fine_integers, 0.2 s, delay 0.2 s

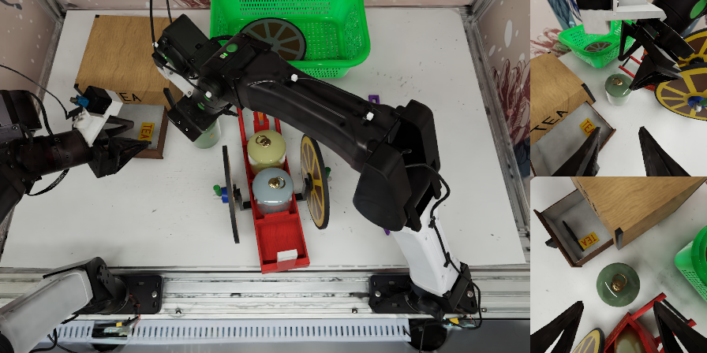R 346 129 135, 28 36 -89, 78 -62 0, 86. L 280 247 153, 51 -67 -55, -79 -62 3, 47. Camera -1 0 700, 34 0 -94, 0 -100 0
34568,12865,13528,-25842,-12511,-6197,8642,28038,24670,15256,21980,-10482,11708,4698

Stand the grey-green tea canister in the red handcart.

35288,13695,11523,-25838,-12485,-6282,8679,28018,24672,15232,21979,-10483,11708,4618
